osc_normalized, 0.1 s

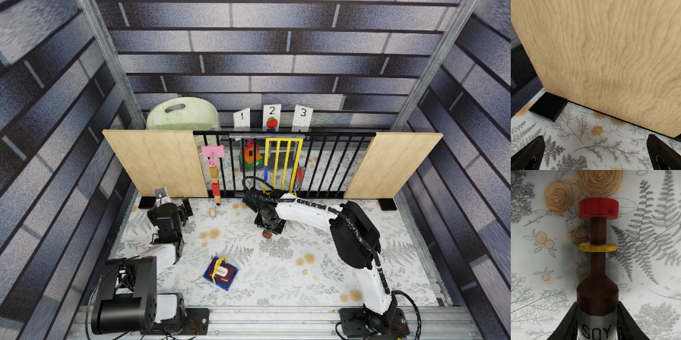R 307 3 29, 23 -6 -97, -40 -92 -4, 36. L 359 376 108, 88 33 -35, 37 -93 3, 95. Camera -128 70 886, 64 -1 -77, 0 -100 1

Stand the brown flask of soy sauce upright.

[-0.067, -0.035, -0.003, -0.018, 0.002, 0.150, 1.00, 0.000, 0.000, 0.000, 0.000, 0.000, 0.000, -1.00]
